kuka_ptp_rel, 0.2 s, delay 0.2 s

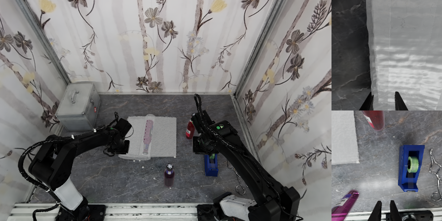R joints 24 71 69 -75 7 27, 221 -223 187, 24 -1 -97, -6 -100 0, 14. L joints -27 99 58 -40 -4 -25, 293 171 24, 17 0 -99, -4 -100 -1, 29. Camera -125 -56 883, 63 -1 -77, 0 -100 1

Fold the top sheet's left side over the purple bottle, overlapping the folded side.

R: GRIP(14.0)
L: PTP_REL {A1 -0.71, A2 0.30, A3 0.51, A4 -0.21, A5 -0.05, A6 -0.67}
L: GRIP(0.0)
